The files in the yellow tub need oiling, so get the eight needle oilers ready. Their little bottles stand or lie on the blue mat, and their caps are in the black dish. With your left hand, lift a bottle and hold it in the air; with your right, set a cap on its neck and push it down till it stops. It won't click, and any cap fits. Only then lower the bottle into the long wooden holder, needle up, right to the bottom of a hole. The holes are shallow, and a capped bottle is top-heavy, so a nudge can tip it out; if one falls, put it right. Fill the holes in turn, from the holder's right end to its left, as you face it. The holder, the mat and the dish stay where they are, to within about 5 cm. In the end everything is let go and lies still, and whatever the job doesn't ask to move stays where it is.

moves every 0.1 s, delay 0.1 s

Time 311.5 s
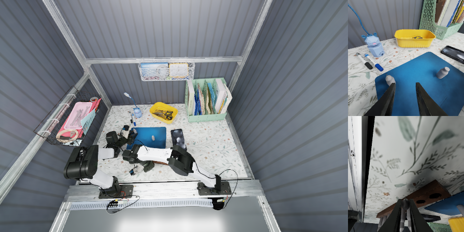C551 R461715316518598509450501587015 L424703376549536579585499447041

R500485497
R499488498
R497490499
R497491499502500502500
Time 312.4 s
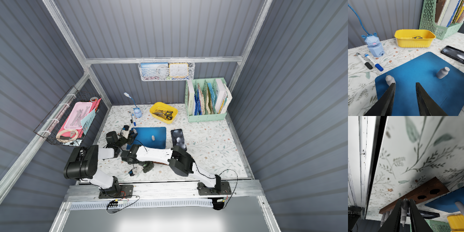C551 R461712315519598509449502586015 L424703376549536579585499447041

R499494503
R500495502
R499496502
R500497501
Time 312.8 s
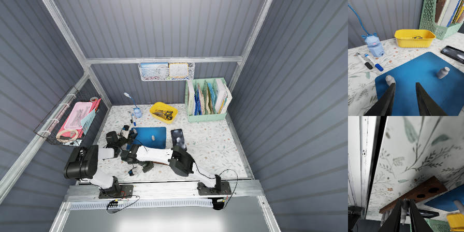C551 R461711315518598510450501586015 L424703376549536579585499447041

hold
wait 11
R500498501
R500494501500500498500
R492485508500498501500
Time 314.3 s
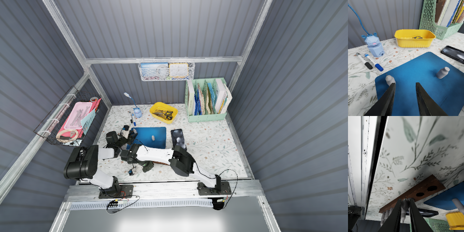C551 R461710315518598510449500586015 L424703376549536579585499447041

R484476516501496503500
R488484539501495503500
R499498560500494500500
R519512575499495495500
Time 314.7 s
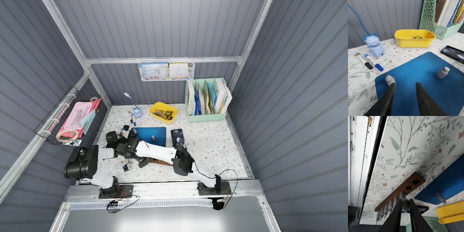C551 R454699321507599513448492585015 L424703376549536579585499447041

R529517579500495494500
R539512569500494494500
R543507561500492495500
R549503549500492496500
